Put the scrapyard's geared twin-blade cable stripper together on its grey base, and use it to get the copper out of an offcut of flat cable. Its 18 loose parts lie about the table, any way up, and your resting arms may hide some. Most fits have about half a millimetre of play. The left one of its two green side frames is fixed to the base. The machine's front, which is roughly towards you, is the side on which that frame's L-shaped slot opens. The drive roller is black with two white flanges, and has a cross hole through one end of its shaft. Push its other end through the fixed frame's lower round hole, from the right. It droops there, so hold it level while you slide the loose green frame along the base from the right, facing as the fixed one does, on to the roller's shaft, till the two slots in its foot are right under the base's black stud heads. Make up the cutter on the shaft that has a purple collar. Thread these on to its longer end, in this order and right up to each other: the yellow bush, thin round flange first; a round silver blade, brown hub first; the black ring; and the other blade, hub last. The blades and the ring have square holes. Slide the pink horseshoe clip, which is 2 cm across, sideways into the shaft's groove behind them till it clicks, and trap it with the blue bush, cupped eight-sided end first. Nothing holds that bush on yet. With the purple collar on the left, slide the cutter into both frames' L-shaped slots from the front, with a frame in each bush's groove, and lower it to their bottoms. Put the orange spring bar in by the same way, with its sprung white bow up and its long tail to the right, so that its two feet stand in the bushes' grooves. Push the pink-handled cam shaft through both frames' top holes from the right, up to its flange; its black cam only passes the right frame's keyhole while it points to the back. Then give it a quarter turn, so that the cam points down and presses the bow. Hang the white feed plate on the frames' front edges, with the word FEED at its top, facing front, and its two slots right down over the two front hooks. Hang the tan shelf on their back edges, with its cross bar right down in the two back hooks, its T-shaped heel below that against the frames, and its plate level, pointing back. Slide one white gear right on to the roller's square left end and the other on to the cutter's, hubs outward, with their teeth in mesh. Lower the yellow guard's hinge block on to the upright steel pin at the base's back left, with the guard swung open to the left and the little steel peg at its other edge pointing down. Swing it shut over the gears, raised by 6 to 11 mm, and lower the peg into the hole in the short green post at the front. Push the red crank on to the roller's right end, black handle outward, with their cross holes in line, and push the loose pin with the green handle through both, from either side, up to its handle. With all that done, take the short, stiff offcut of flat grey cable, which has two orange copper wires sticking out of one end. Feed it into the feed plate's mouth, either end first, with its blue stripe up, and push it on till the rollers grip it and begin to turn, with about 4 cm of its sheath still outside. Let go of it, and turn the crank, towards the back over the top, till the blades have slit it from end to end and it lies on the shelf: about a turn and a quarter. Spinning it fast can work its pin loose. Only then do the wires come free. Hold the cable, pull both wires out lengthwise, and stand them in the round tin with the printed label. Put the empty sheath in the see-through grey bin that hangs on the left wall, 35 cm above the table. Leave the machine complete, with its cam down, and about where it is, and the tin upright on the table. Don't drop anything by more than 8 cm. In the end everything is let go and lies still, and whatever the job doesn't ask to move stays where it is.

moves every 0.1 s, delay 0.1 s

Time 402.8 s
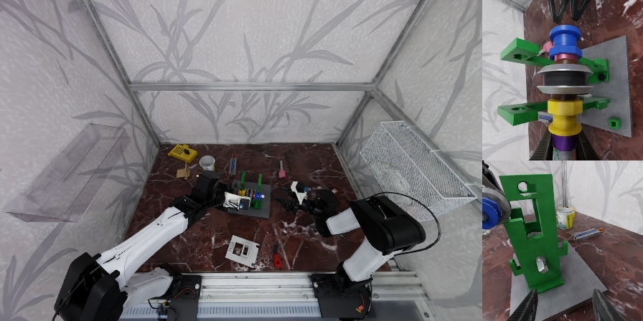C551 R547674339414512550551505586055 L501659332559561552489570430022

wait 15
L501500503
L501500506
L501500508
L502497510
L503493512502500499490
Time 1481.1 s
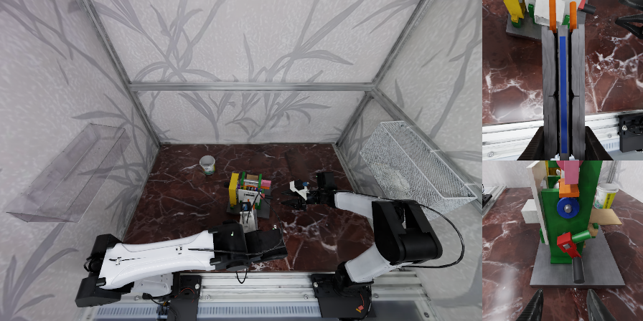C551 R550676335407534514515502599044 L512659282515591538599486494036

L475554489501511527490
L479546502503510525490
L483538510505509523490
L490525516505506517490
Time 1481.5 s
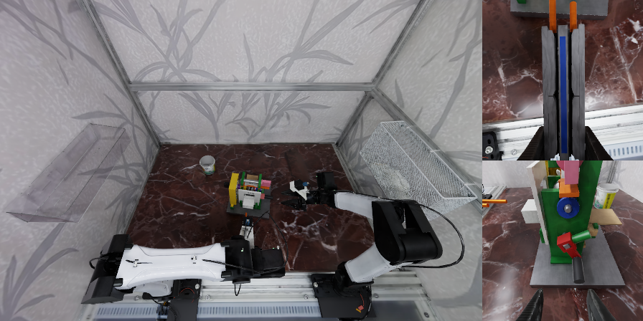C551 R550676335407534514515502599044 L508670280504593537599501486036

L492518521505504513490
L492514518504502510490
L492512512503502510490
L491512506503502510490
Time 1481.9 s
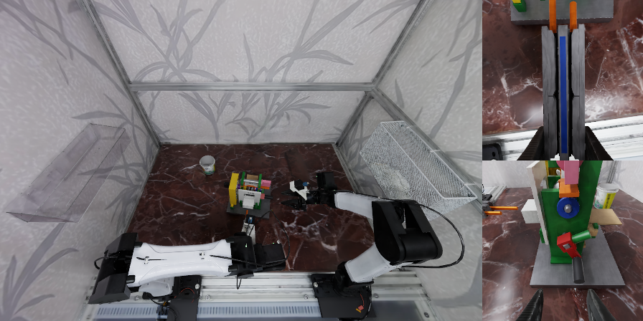C551 R550676335407534514515502599044 L509671284503592539599504484036

L491512505502501510490
L490512505502501510490
L490512504502501510490
L490512504502500510490
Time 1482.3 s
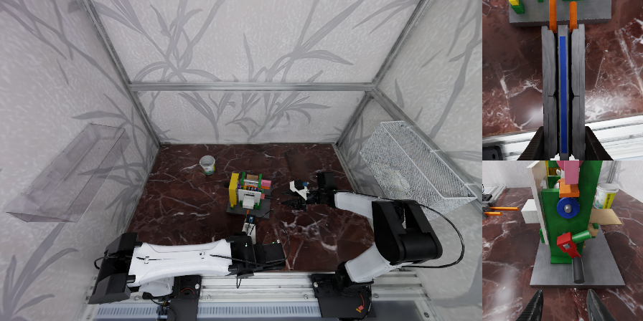C551 R550676335407534514515502599044 L509671284503592539598504483036

L490512504502500510490
L490512504502500510490
L490512504502500510490
L490512504502500510490
L490512504502500510490
L490510503502500509490
L491505502501500506490
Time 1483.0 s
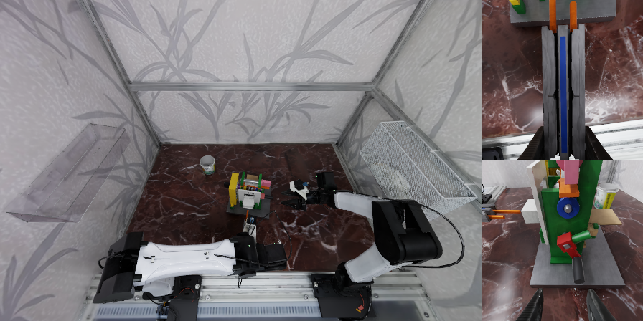C551 R550676335407534514515502599044 L508674285498592540598509483036

L493501502501500504490
L495500501
L495501501
L496501501
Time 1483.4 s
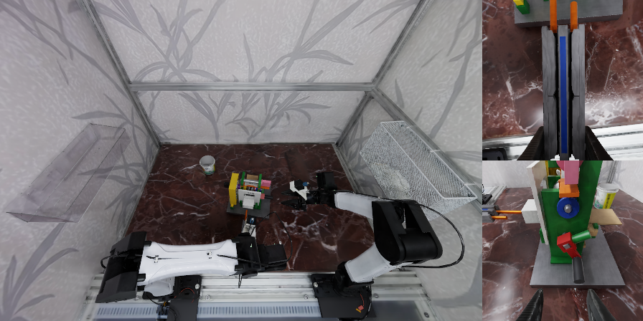C551 R550676335407534514515502599044 L508674285497591540598511483036

L496501500
L496501500
L496501500
L496501500
L496501500
L496501500
L497501500
L498501500
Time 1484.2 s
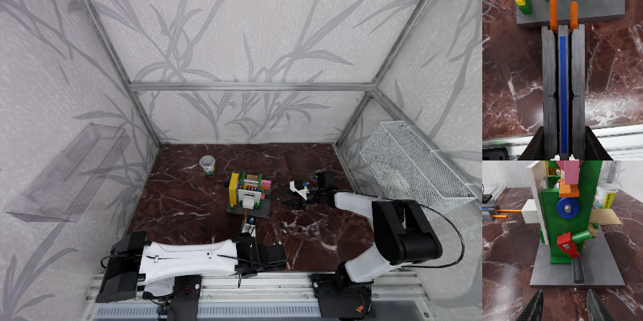C551 R550676335407534514515502599044 L507674285496591541598512483036

hold
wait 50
L501497503499500498490
L501494507497500497490
L502493511497500497490
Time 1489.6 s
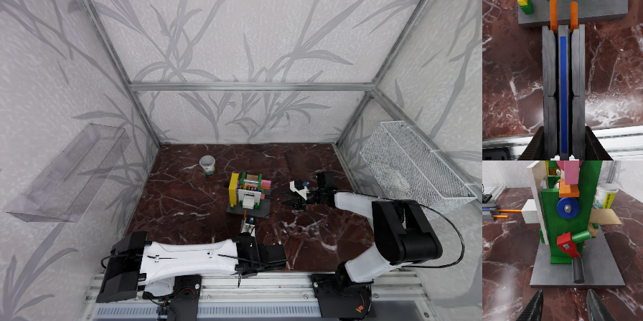C551 R550676335407534514515502599044 L506674286494591540598513484036

L505492511497500496490
L509492510497501495490
L512492511498502494490
L514492512499502494490
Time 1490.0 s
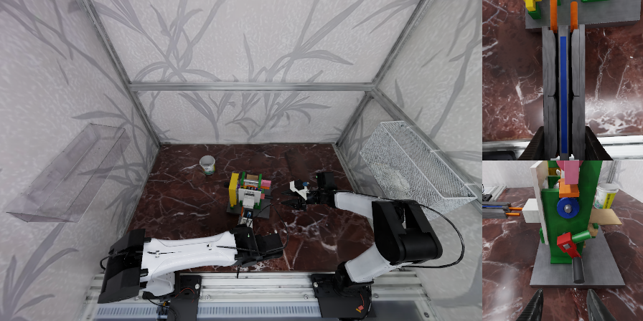C551 R550676335407534514515502599044 L504674290492593537598515484036

L515493516501501494490
L515492516502500494490
L516493517503500494490
L515492513503501494490
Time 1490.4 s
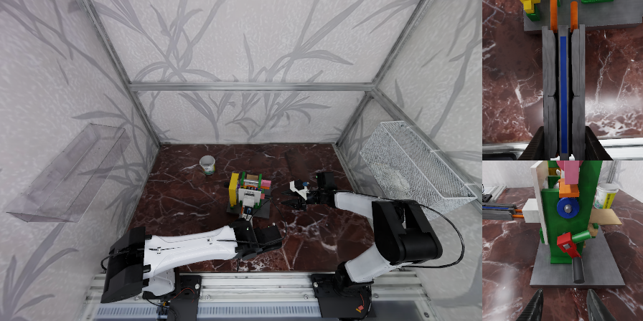C551 R550676335407534514515501599044 L505675293492593536598514484036

L515492512502502494490
L514491513502501494490
L515492513502501494490
L515492512502501494490
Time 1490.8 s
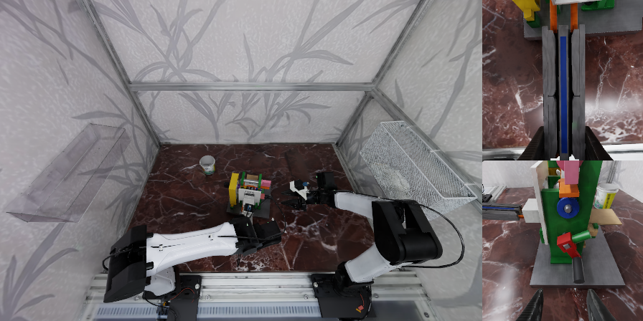C551 R550676335407534514515501599044 L505675296493593536598514484036

L515492509502501494490
L515491506502501494490
L514491504502501494490
L514491504502501494490
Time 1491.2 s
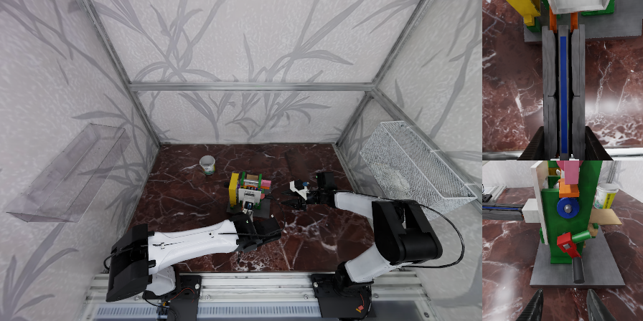C551 R550676335407534514515501599044 L505675297493593536598514484036

L514491504502501494490
L514491504502501494490
L514491504502501494490
L514491504502501494490
L512493504502501495490
L509495502501500496490
L506497501
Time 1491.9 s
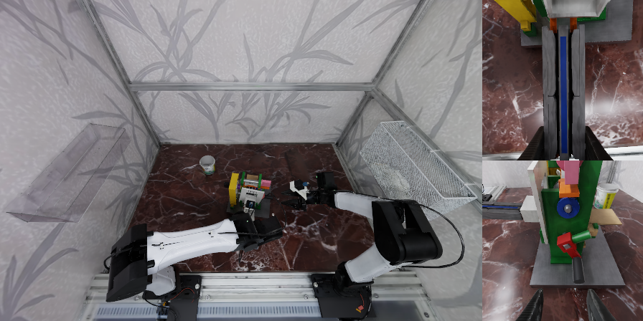C551 R550676335407534514515501599044 L507674297495593537598512483036

L505497501
L505497501
L505497501
L505497501
L505498501
L505498501
L505498501
L505498501
L505498501
L504498501
L504498501
L504498501
L504498501
L504498501
L504498501
L504499501
L503499501
L503499501
L503499501
L503499501
L503499501
L503499501
L503499501
L503499501
L502499501
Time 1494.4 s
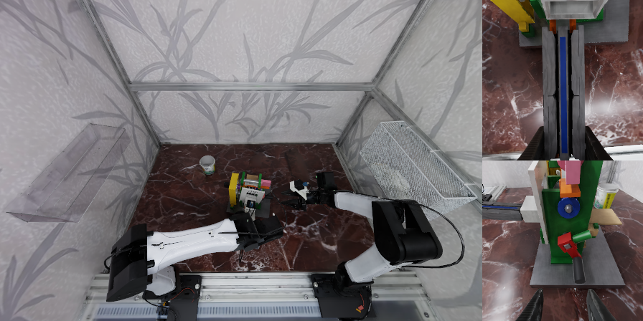C551 R550676335407534514515501599044 L508673297496593537598511483036

L502499501
L502499501
L502499501
L502499501
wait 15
L500501501
L500503501
L500505501
L500506501
L500508501
L500510501
L499510501
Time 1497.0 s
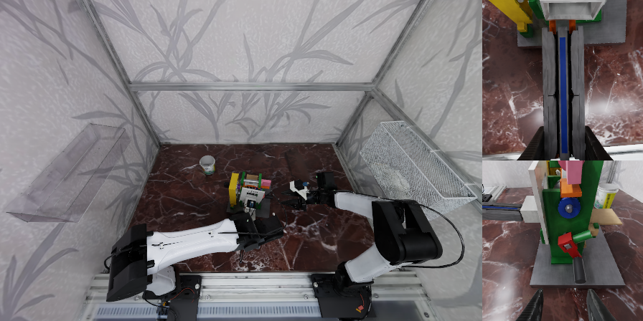C551 R550676335407534514515501599044 L509673297498593537598509484036

L499509501
L498509501
L497509501
L497509501
L497509501
L497508501
L497508501
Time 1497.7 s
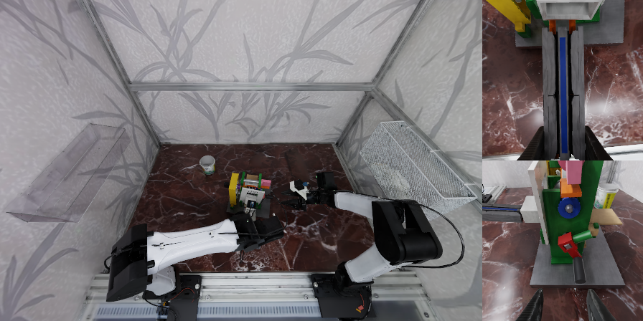C551 R550676335407534514515501599044 L509674297498593537598508484036

L497507501
L496507501
L496507501
L496507501
L496506501
L496506501
